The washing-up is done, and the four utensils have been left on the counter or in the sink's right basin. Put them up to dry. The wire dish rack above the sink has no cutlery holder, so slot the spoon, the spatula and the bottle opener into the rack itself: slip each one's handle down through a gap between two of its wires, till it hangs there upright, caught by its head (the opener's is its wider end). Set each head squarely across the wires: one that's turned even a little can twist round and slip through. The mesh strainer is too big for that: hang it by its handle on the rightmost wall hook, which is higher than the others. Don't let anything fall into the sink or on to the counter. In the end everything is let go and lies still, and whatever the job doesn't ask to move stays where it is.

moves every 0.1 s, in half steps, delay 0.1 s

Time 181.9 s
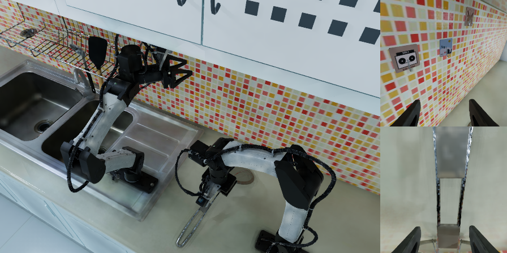C548 R525735382511599512420502560059 L495646442595501531531498405060

R501506506
R500502504
R500500504
hold
hold
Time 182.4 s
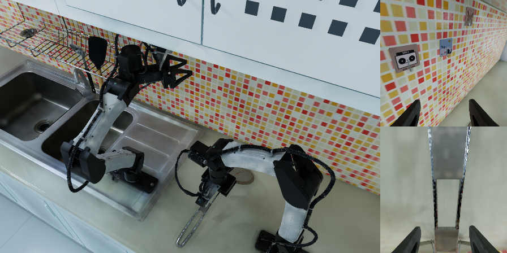C548 R525736382511599513420501560059 L495646442595501531531498405060

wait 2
R501500502500502500460
R501500502500502500460
R501500502500500500460
R501500502500500500475
R500500500500500500475
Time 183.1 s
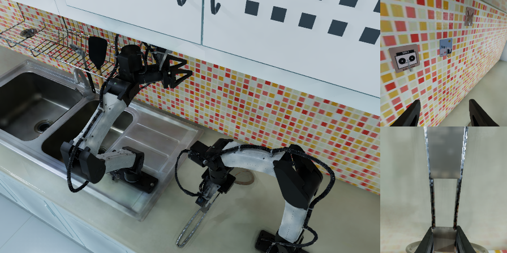C548 R525736382511598513420501560026 L495646442595501531531498405060

R500500500500500500475
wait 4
R500474500500502500490
R499446498501504502490
R502430499506514513490
R505420502511526521490
R514416498514534531490
R516412497516538537490
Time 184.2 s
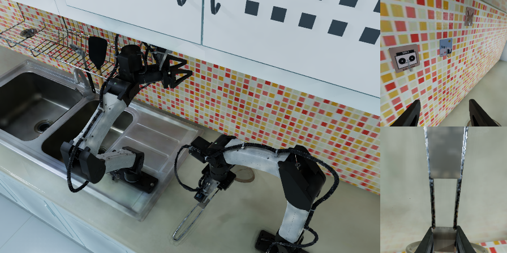C548 R524730384507598517425494566026 L495646442595501531531498405060

R516416493515538539490
R513426490513538540490
R509430492511538541490
R504430494513538545490
R503428497514538546490
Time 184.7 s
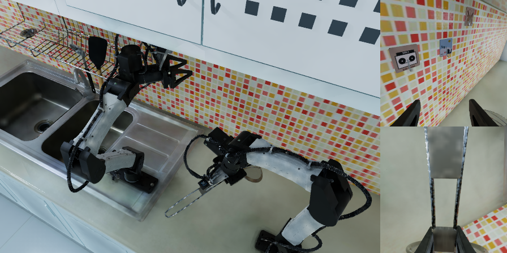C548 R529717385494596528446473579026 L495646442595501531531498405060

R501428497515536550490
R497426503518536551490
R494424507519538553490
R490424511520538555490
R490422513522538556490
